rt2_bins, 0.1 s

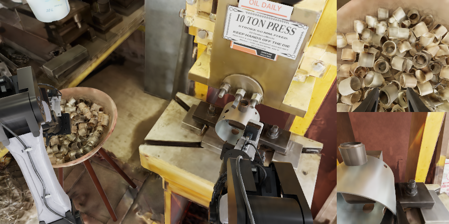R 423 -90 126, 100 -5 -8, -5 -100 1, 4. L 305 511 -38, 48 33 -81, 57 -82 1, 42. Camera -87 -100 757, 59 30 -76, 45 -89 0

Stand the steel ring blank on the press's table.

0 128 128 128 128 128 128 255 125 123 133 124 130 127 136
